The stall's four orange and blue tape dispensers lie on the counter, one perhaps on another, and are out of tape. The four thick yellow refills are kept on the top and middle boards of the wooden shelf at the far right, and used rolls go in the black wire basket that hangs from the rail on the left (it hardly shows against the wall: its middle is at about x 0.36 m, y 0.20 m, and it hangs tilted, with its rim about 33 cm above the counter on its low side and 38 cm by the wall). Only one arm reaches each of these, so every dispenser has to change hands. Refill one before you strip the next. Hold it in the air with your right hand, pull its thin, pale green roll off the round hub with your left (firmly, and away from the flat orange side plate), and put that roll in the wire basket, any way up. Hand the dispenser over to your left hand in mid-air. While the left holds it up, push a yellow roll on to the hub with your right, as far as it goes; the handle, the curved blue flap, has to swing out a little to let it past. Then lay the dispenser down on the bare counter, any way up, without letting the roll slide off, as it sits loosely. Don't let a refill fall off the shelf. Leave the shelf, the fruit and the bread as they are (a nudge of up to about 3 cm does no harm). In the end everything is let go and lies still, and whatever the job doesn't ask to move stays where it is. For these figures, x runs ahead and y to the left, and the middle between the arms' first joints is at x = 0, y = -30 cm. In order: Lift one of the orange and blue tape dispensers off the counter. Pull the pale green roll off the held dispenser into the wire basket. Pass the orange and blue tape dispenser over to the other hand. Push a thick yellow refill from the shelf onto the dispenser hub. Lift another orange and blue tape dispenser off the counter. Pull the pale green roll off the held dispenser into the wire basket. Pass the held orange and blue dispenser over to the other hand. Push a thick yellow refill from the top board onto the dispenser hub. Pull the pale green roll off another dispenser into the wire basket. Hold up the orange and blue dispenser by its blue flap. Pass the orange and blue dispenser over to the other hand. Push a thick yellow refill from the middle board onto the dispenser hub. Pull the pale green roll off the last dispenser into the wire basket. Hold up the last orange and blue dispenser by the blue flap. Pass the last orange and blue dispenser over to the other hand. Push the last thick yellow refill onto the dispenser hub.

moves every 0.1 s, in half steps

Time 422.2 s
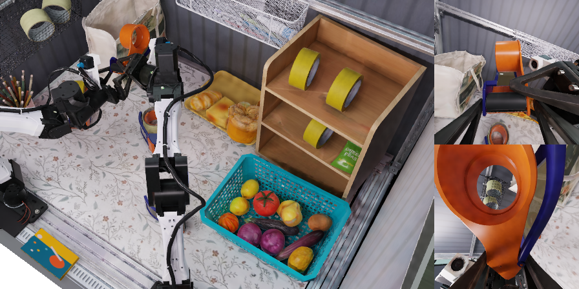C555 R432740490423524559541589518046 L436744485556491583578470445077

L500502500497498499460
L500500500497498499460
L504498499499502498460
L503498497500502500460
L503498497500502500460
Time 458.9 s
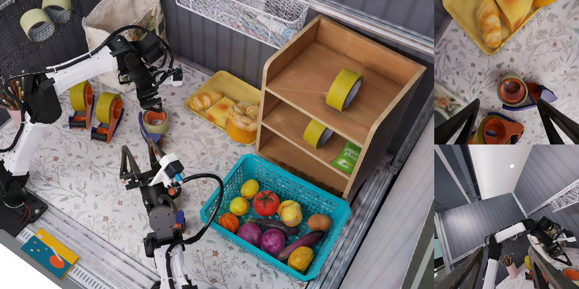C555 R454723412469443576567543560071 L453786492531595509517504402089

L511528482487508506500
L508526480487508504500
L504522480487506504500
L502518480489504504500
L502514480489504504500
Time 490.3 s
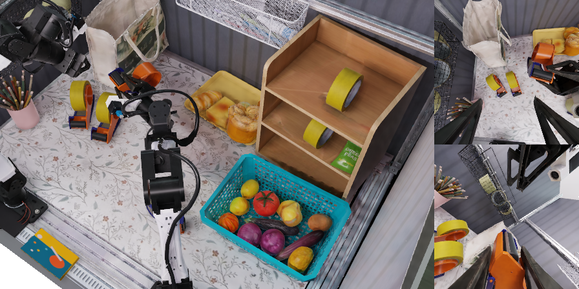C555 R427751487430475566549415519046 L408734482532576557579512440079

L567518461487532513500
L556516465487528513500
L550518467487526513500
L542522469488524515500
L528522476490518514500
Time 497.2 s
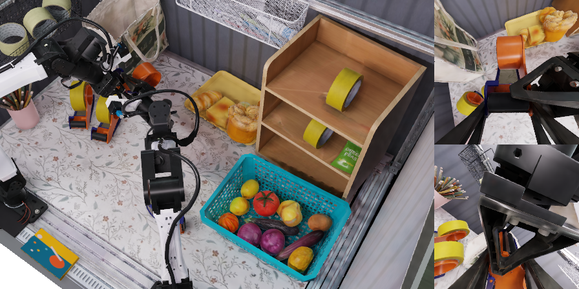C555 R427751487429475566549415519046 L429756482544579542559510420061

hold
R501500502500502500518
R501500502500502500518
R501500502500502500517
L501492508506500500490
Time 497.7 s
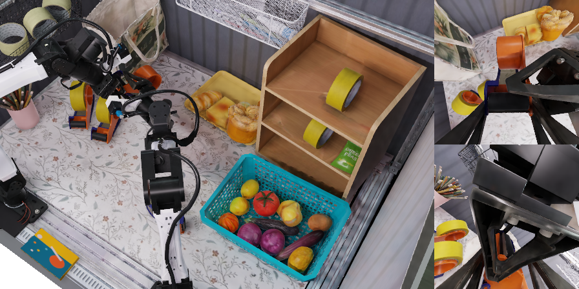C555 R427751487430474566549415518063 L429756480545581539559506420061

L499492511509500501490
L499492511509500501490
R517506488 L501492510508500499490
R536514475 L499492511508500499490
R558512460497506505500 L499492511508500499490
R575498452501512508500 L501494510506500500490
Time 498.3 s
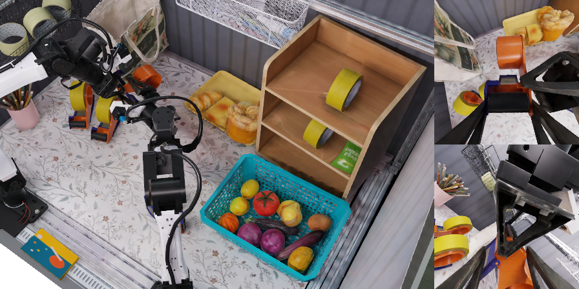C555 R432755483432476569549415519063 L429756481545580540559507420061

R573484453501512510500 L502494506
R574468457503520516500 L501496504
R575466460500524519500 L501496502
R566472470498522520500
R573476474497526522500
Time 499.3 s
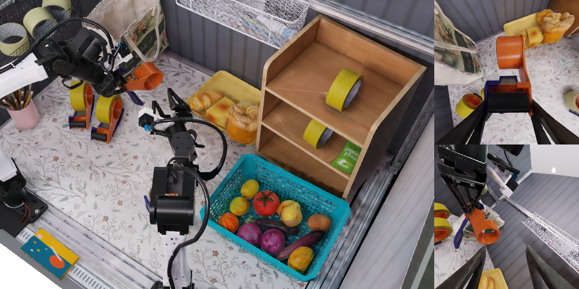C555 R462749471463469588568427503063 L430756482546578542557510419061

R582502467492524528500 L508516493522518501490
R583502464492524528500 L512512492527522499490
R579504464492522528500 L513508494528522497490
R580506463492522528500 L513506496530522496490
R582508460495522529500 L518504496532522496490
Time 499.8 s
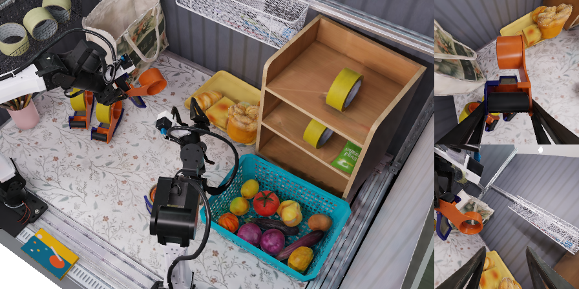C555 R478749464483470594578437494063 L431761481550573547546523414061

R575512465494520527500 L518502496532522496490
R577516464495522529500 L520502496534522495490
R578514462495522529500 L518502498536522494490
R572514464496520527500 L518500498534518495490
R574514463497522528500 L518498498536518494490
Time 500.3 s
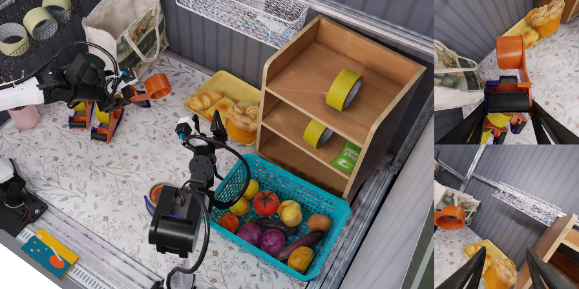C555 R495750457504471596584449481063 L434766481556564552535538414061

R574520463495522529500 L521498499538518494490
R567524465495520529500 L518496498535516493490
R573528465495520529500 L518496498537516492490
R575532465494522532500 L520492498539516491490
R570534469493520530500 L518490496537514490490
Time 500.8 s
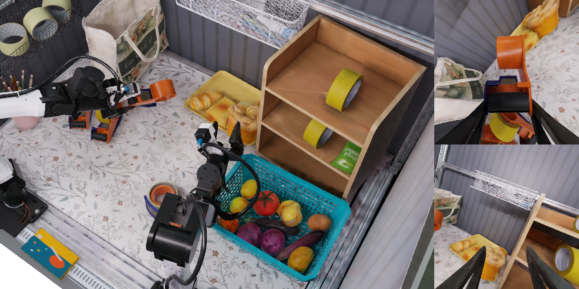C555 R510751449524473593586461467063 L436770480562554557525555420061

R571534466493520530500 L520490498537514490490
R573534465495522529500 L520488498541514489490
R569538467495520529500 L520488496538512487490
R569538467495520529500 L520488496539512489490
R572538464497520530500 L522488497540510487490
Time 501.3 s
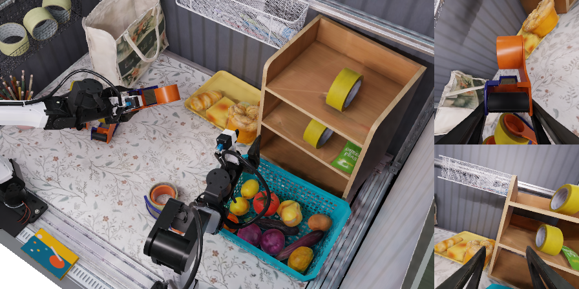C555 R525754442543478588584473452063 L439773480567542561519570431061

R570536464497520528500 L520490498538510487490
R572538464499520528500 L520500498537508490490
R573538465499520528500 L522504495537508492490
R575538465501520529500 L522502495537508492490
R578536468501518529500 L519502494539508491490
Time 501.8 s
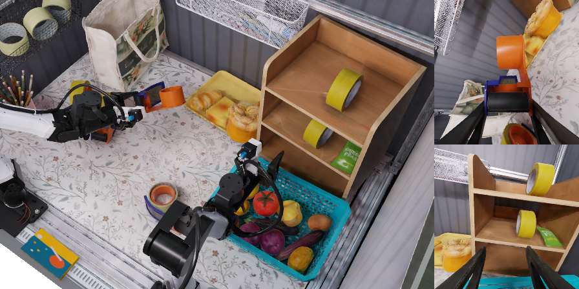C555 R542758433560485578577485438063 L442776481571528564516583446061

R574530476502516527500 L517498494539506489490
R566526484503512522500 L515494493534504489490
R553522495504508518500 L512490492528504489490
R544526511501502515500 L510486492528504489490
R537526522498500513500 L508490493526504489490
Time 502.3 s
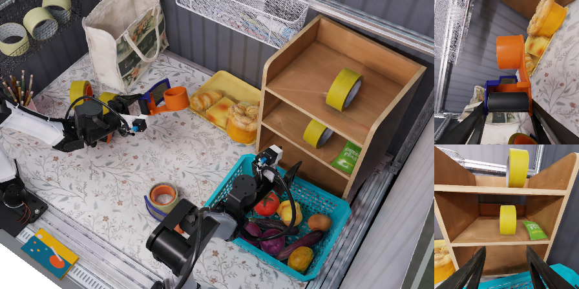C555 R553759428569488571571494430063 L445778481573515566516591462061

R530520528497498511500 L508498491525504492490
R526518527499496509500 L505502490521502493490
R525522523499496509500 L504498488518502492490
R521524520496496508500 L503494489516502492490
R514524518496496508500 L503498489516502492490
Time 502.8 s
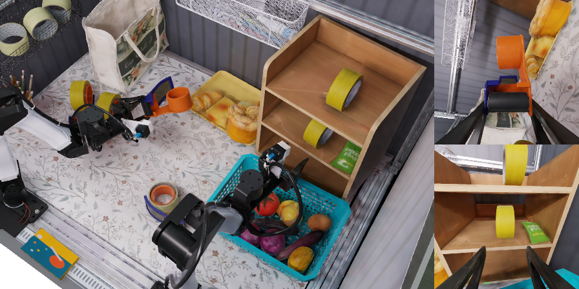C555 R558759431570489571571495429063 L447779481574507567516595473061

R509520516498496507500 L503504489519502494490
R507520515497496505500 L503510489520504496490
R506522513497496505500 L500506487513504496490
R506520513497496505500 L496496489509504495490
R506520513497496505500 L496488489506504492490
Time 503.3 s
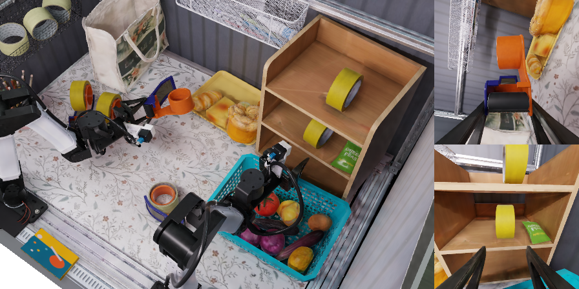C555 R558760432570490571571496429063 L448780481574501567516597481061

R504516511497496505500 L496494489503504495490
R503510508 L496500489
R499504504 L496504489
L497504491
L499502492
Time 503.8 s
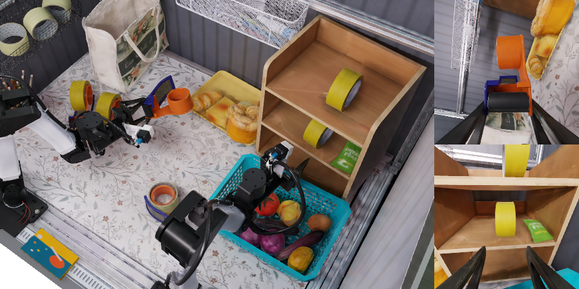C555 R559762432570492571571497430063 L448780481574500567517597482061

L501500496
hold
hold
L501504497
hold
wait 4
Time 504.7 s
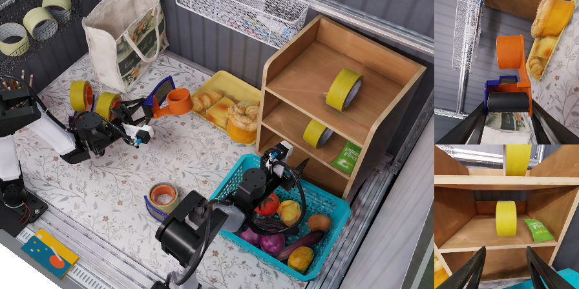C555 R559762433569492572572497430063 L448779480575499566518597482061

R518498517500498500500
R533498531
R536500532498496501500
R530504528
R523504524
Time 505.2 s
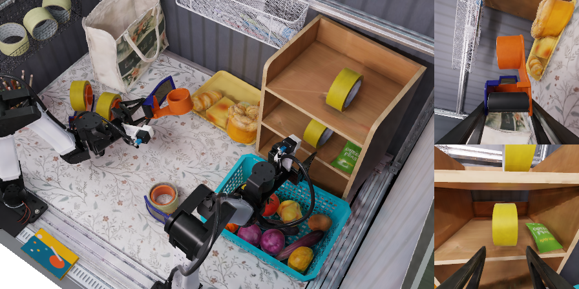C555 R564761438569492572572496431063 L448779480575499566518597481061

R521502525
R514504516
R512504511497498503500
R511502509
R515502512
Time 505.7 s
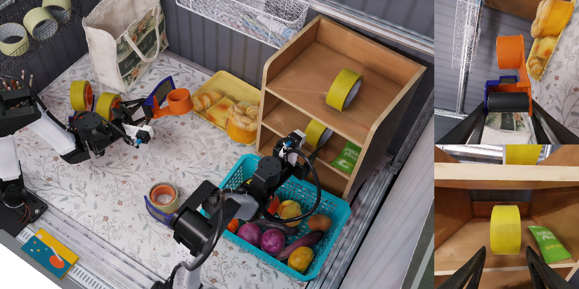C555 R567761441568493573573496432063 L448780480575499566518597481061

R510504511
R501502508500500500500
R493494504504500499500
R492490503
R494490500
R496490499
R496490499
R496490499
R496490499
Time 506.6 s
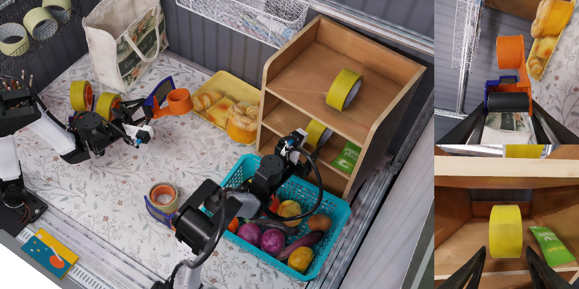C555 R568762442568494573573497432063 L448780480575499566518597481061

R496490499
R496490499
R496494499
R497498499
hold
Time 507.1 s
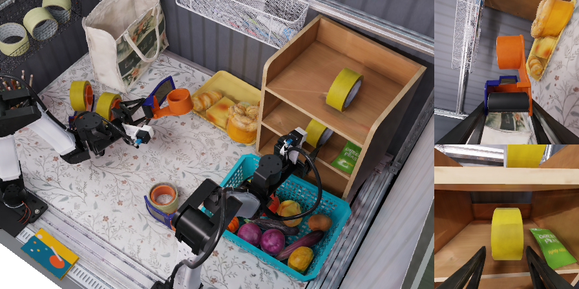C555 R568760443568492573573497432063 L448780480575499566518597481061

hold
hold
hold
hold
hold
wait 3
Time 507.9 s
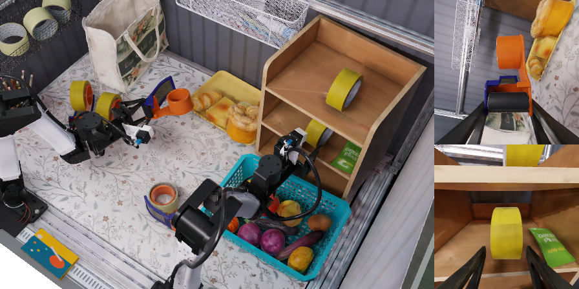C555 R568761442568492573573497432063 L448780480575499566517597481061

hold
R500498500500500500460
R500498500500500500460
R500498500500500500460
R500498500500500500460
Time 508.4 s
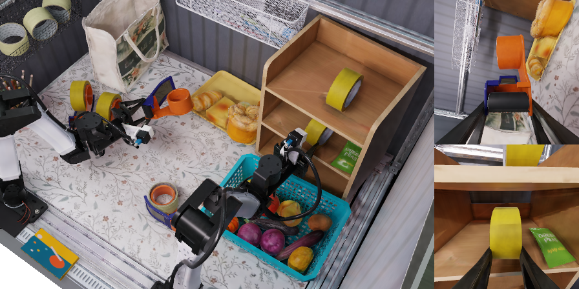C555 R568761442568492573573497431042 L448780480575499566517597481061

R500498500500500500460
R500498500498500501460
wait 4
R494492494
R489484487
R470482468
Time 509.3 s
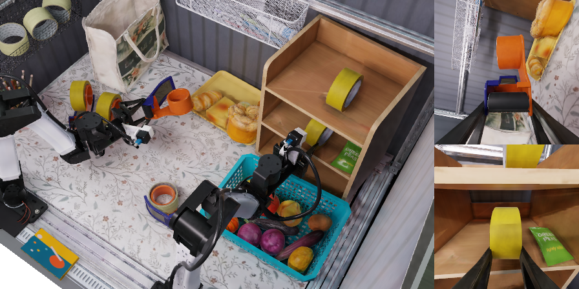C555 R567760442568494573573497432042 L448780480575499566517597481061

R454480450
R440478440504500499490
R434476440506498500490
R436472445509498501490
R429464464510494511490
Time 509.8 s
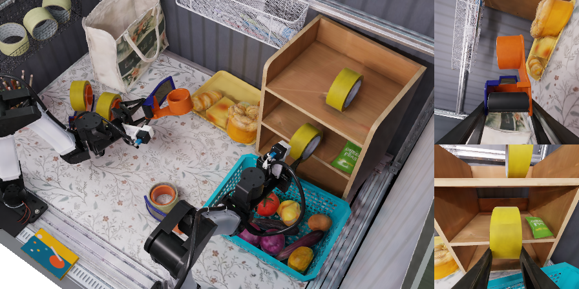C555 R554761430567499574574498433042 L448780480575499566517597481061

R424454481513492519490
R430454492513492521490
R431462502512492530490
R434480509507494540490
R453488511503496535490
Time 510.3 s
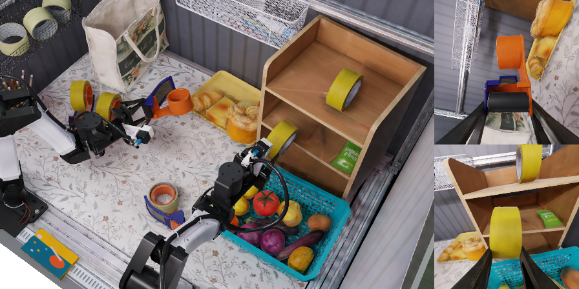C555 R539755429562506579578511438042 L448780480575499566517597481061

R454470519506496536490
R451454523508498537490
R460450519509500528490
R451446525508498531490
R452450526506500536490
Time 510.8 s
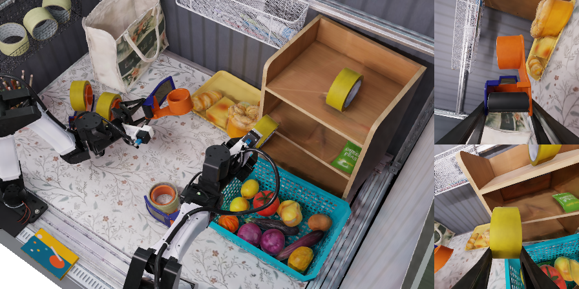C555 R525754434554523581576529442042 L448780480575499566517597481061

R462454525506502530490
R452454533506498532490
R451466537503500535490
R456470540502500533490
R452470547502498533490
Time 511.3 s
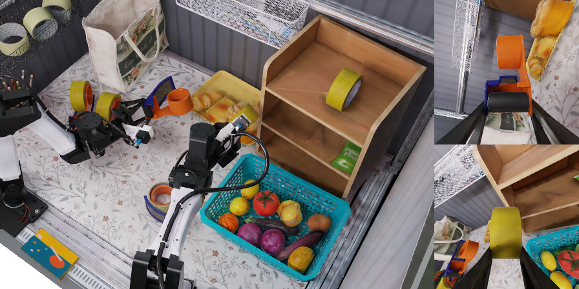C555 R513748440544534583571543445042 L448780480575499566517597481061

R451474550501498535490
R451472550502498533490
R447472556505496534490
R444474561506496536490
R447476562505496534490
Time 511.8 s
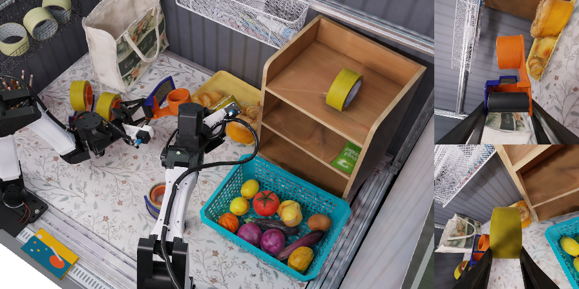C555 R503747448534544583563554445042 L448780480575499566517597481061

R441478570507494535490
R440480573508492537490
R442480574510492537490
R440480579512490536490
R439482583514490535490
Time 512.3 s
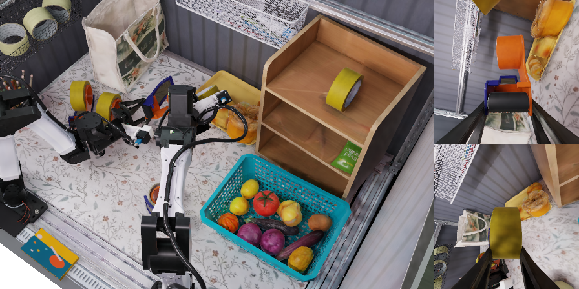C555 R489747460519551584552567447042 L448780480575499566517597481061

R441482583514488535490
R440482587514488537490
R438480588514488537490
R438476588516488537490
R442478580515488533490
